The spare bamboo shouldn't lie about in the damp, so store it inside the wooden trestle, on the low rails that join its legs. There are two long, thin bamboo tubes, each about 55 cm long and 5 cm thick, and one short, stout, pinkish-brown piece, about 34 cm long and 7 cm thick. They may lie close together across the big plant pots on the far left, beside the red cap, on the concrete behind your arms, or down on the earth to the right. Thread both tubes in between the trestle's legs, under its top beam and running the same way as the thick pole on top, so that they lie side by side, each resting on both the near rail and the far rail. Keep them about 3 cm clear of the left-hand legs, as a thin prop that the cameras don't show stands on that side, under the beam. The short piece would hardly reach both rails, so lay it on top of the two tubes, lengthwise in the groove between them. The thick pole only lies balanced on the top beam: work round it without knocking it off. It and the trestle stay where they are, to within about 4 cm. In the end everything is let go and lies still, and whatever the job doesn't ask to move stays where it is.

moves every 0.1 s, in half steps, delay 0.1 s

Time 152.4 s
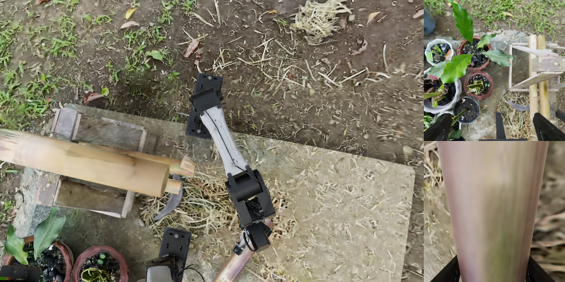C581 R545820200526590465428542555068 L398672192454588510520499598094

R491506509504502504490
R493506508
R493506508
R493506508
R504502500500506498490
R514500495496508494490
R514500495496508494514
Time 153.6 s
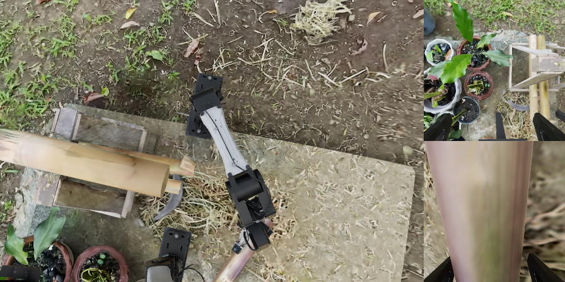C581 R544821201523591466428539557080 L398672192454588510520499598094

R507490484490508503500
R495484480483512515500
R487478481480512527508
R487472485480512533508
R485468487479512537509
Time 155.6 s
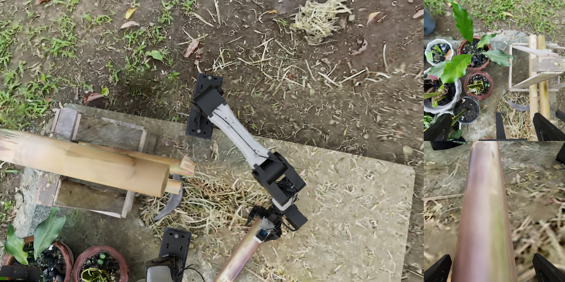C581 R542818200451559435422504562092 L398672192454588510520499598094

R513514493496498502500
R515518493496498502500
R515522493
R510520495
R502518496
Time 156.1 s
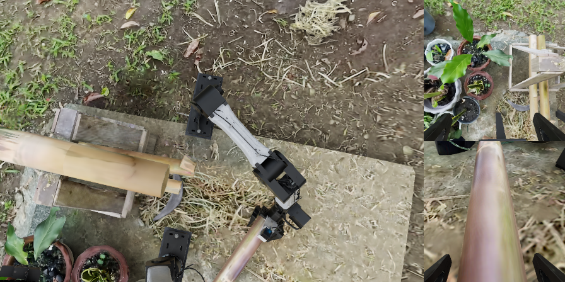C581 R544819200449553433421502562092 L398672192454588510520499598094

R502516496502500494500
R505510492503500492500
R511500487501498492500
R515494483501498490500
R515494483499498492500
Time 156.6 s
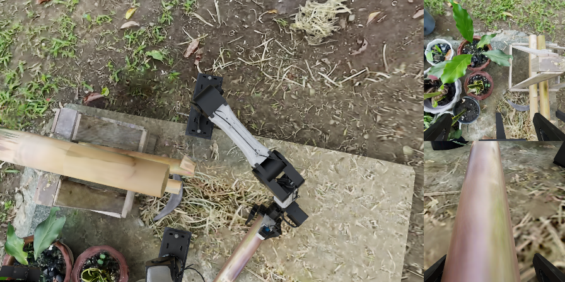C581 R543822201448554434422500562092 L398672192454588510520499598094

R515492483499498492500
R513490485496498494500
R511490489
R507490490
R505490492
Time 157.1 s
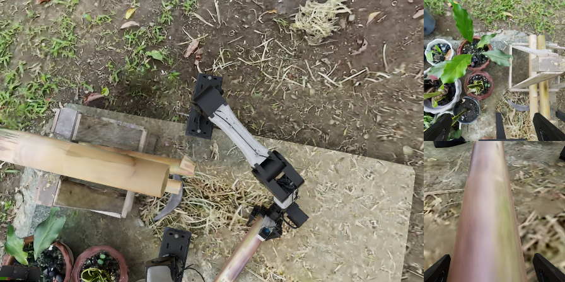C581 R544822200450556433421503561092 L398672192454588510520499598094

R504490494
R502492494
R502492496
R502492496
R502492496
R502492496
R502492496
R500494498
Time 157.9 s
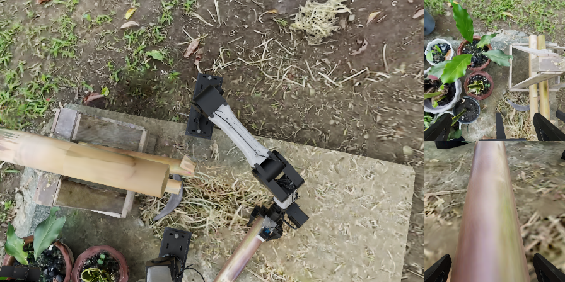C581 R544822200451555433421504561092 L398672192454588510520499598094

hold
hold
hold
hold
hold
R498504502502500502488
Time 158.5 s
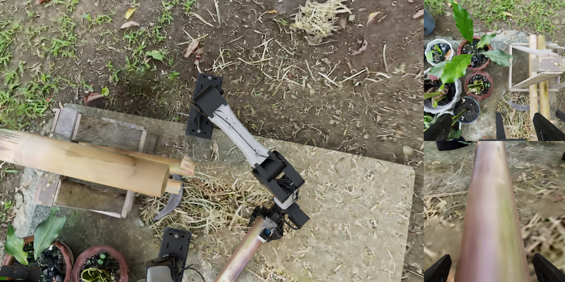C581 R545821199451555433421505561092 L398672192454588510520499598094

R498506502502498502488
R500504502502498502485
R500504502500498502491
R500504502500498500495
R500504502
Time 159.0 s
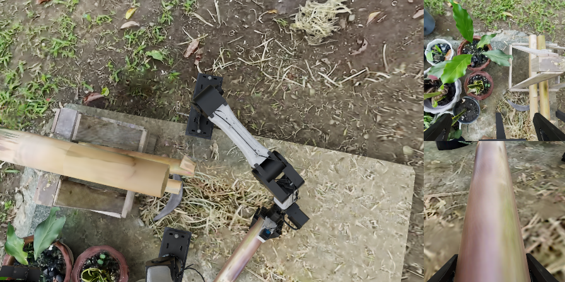C581 R544821199451555433421504561073 L398672192454588510520499598094

R500504502
R500504502
R500504502500500500460
R500504502500500500460
R498506504500500500460
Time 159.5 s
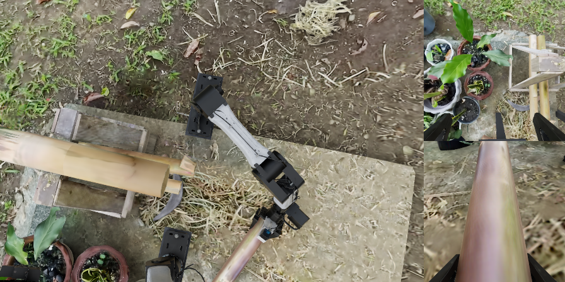C581 R545821199451555432420504560070 L398672192454588510520499598094

R498506504500500500460
R498506504500500500460
R498506504
R498504504
R498500504498500502490
R498494504496500504490
R498484502
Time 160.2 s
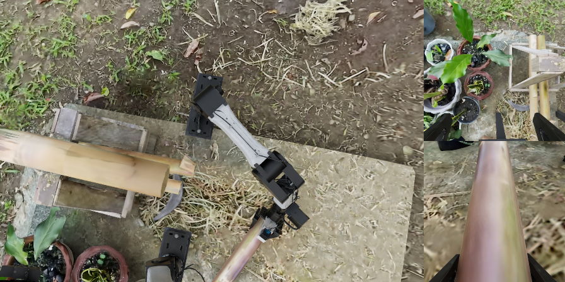C581 R545821199452555432420504560070 L398672192454588510520499598094

R498472502
R500460502
R502446500500500506490
R509448491
R515450483494502502490
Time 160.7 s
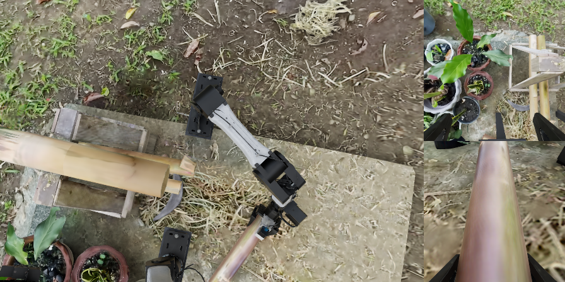C581 R542820202451556433420501560070 L398672192454588510520499598094

R520456477490502499490
R518456477490502499490
R518456477490502499490
R518456477490502499490
R518460479488502499490
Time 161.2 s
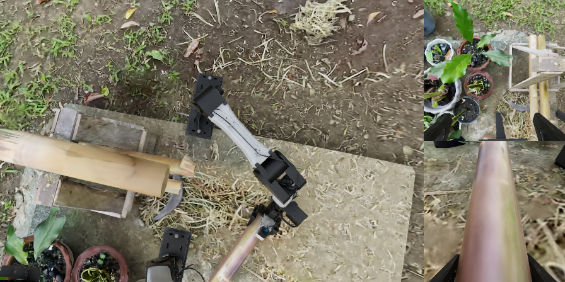C581 R542819202451556434420500560070 L398672192454588510520499598094

R513468483490502501490
R505480490492502501490
R496490494494502504490
R494494498496502504490
R496496498
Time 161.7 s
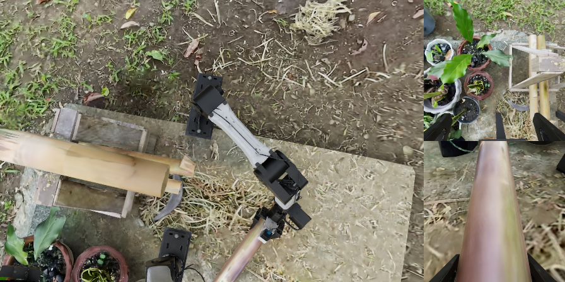C581 R544815199451555432420503560070 L398672192454588510520499598094

hold
hold
hold
hold
hold
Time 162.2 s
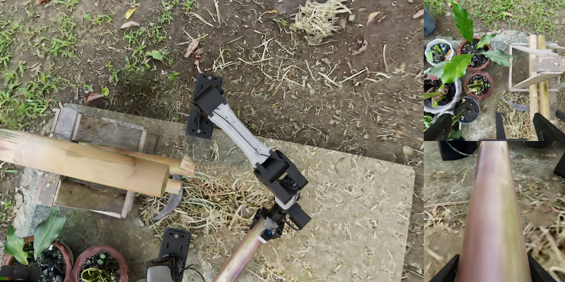C581 R544814199450553432421503561070 L398672192454588510520499598094

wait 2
R500504502
R498488504
R494472506502502500490
R493450520508504499490
R496432526510506497490
R500416548515510493490
R505414571521512491490
R506418603529512492490
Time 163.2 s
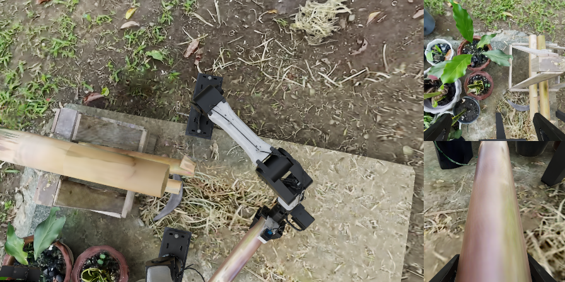C581 R542802202447555435423503564070 L398672192454588510520499598094

R507424623535514493490
R500430636539518493490
R494432642540520495490
R483434643542522497490
R475436645542524499490
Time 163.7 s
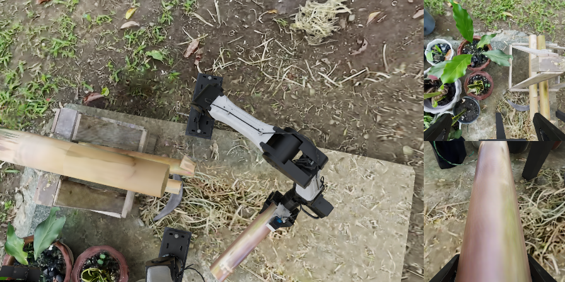C581 R549782218448565444428503569070 L398672192454588510520499598094

R470444634542524501490
R465450626540522503490
R457456615540522507490
R450460609539520509490
R442462602539522513490
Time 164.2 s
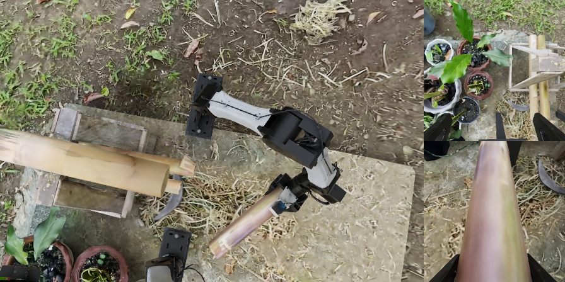C581 R551768233448574456435500576070 L398672192454588510520499598094

R437460600539522513490
R427460595539522517490
R417458592539524517490
R403458585539524521490
R394456578541526521490
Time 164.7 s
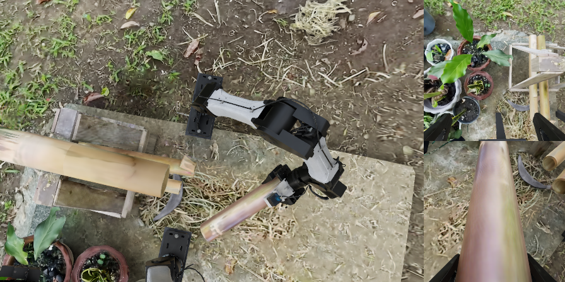C581 R546760242445577468443494582070 L398672192454588510520499598094

R381458567540528525490
R373460559540530527490
R385468558538526525490
R385474558536526525490
R384476556534526525490
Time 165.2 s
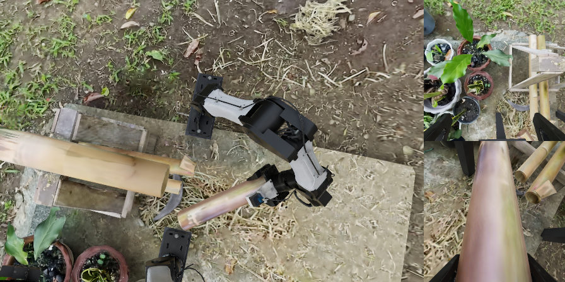C581 R531753243438576481455485588070 L398672192454588510520499598094

R384476554532526524490
R380484549530528524490
R384488548528528522490
R402490547529522520490
R414494550529520518490
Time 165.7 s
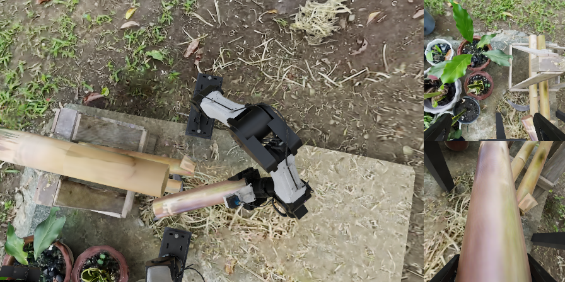C581 R513752243432573496472480594070 L398672192454588510520499598094

R428496553529518516490
R432498555529516516490
R438498556529514514490
R444498558531514514490
R450498558531512514490
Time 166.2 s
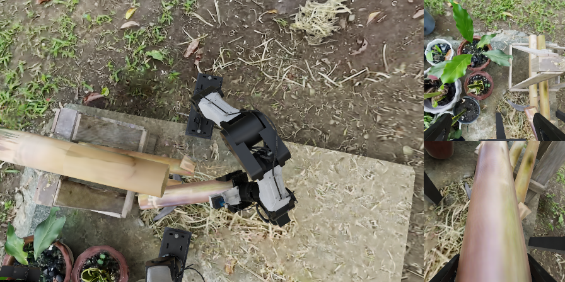C581 R504753243430571504482478596070 L398672192454588510520499598094

R454498559531510514490
R455500561533510514490
R455502563533510514490
R455502565533510514490
R457502565535508515490
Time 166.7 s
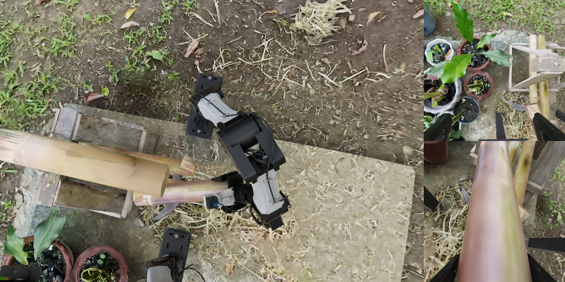C581 R501753243430571507486478597070 L398672192454588510520499598094

R463502565535506515490
R469500564533506512490
R471502564533504512490
R473502564533504512490
R473500562533504512490
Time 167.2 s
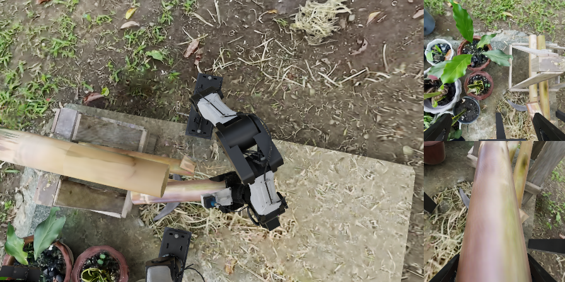C581 R499754244429570508488477597070 L398672192454588510520499598094

R476498556531504510490
R481492547527504508490
R487488537522504506490
R494488530516504503490
R496492522512502503490
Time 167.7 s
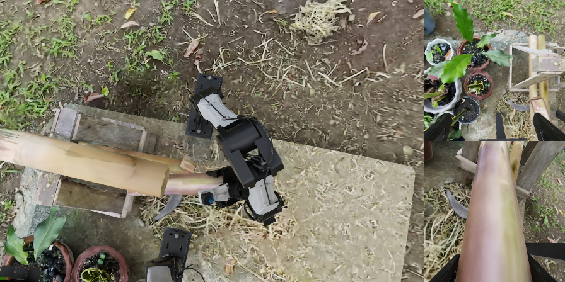C581 R496754249426566515490467594070 L398672192454588510520499598094

R499496514508502501490
R499498508
R502500504
hold
hold
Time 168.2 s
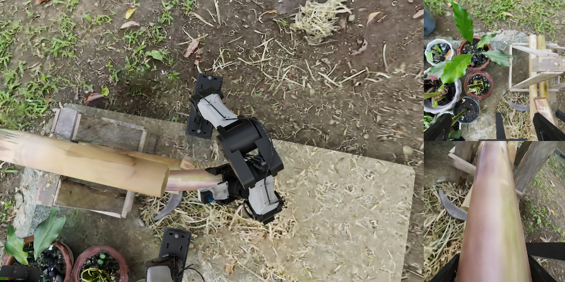C581 R495753251426565519492463593070 L398672192454588510520499598094

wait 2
R483510489494500506490
R466518477487502509490
R442530474487506513490
R426534470483508517490
R418536470480508521490
R416534470480508523490
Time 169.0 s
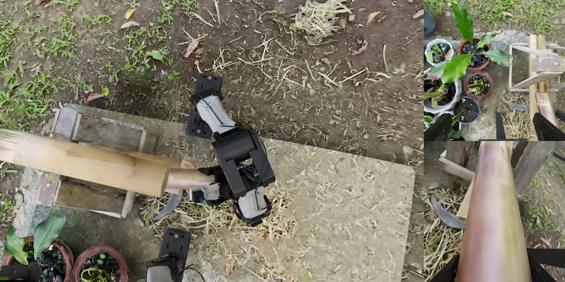C581 R487758252425561524500463593070 L398672192454588510520499598094

R430528469481504519490
R428526471478504520490
R424526474478502520490
R430524477480502521490
R427520479481502519490
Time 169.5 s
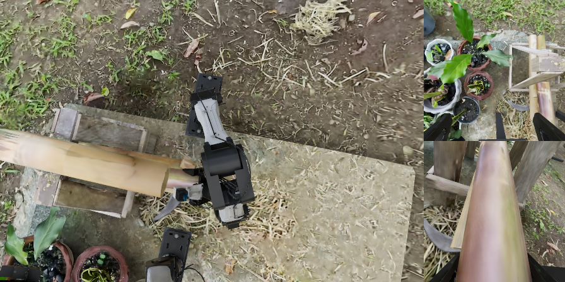C581 R473764252422555529511467594070 L398672192454588510520499598094

R428516477479500518490
R424512474474498520490
R422508476472496520490
R428504473470494520490
R432498469468492520490
